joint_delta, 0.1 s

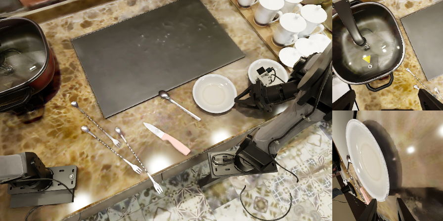R joints -43 102 47 -62 -39 -35, 202 -341 37, 18 71 -68, -23 -64 -73, 30. L joints 12 77 100 -85 6 12, 277 355 315, 46 1 -89, -2 -100 -2, 92. Camera -107 -54 713, 40 -4 -91, -9 -100 0

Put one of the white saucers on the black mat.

R527496477594466571499
